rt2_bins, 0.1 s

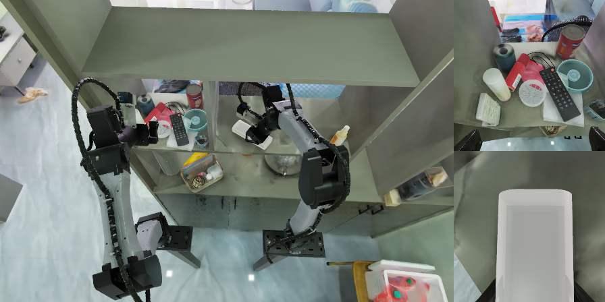R 363 -77 432, 21 39 -90, 83 -56 -5, 53. L 276 276 600, 82 -1 -57, 0 -100 2, 93. Camera -148 -3 1207, 49 2 -87, 4 -100 0

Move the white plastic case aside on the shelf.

0 132 134 128 127 128 114 140 128 128 128 128 128 128 0
